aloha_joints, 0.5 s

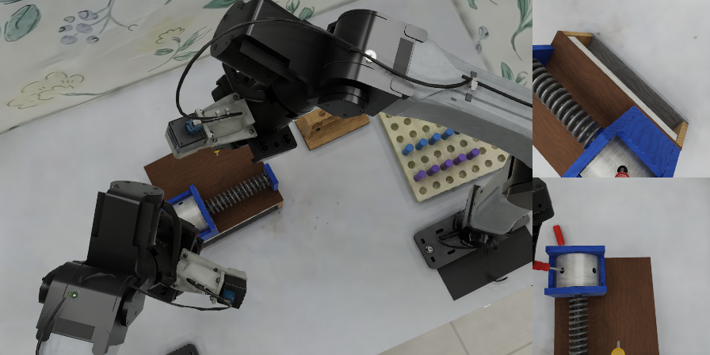R joints 48 100 112 -69 -19 -38, 241 41 293, 11 61 -79, 99 -1 14, 6. L joints -39 63 61 -66 15 99, 156 128 181, 11 -43 -89, -61 68 -41, 6. Camera 44 70 899, 21 -10 -97, -43 -90 0
[-0.673, 1.099, 1.060, -1.150, 0.270, 1.730, 0.07, 0.840, 1.738, 1.962, -1.198, -0.324, -0.669, 0.06]

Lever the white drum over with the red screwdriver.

[-0.512, 1.151, 1.106, -1.165, 0.455, 1.540, 0.00, 0.923, 1.499, 1.668, -0.998, -0.161, -0.813, 0.00]
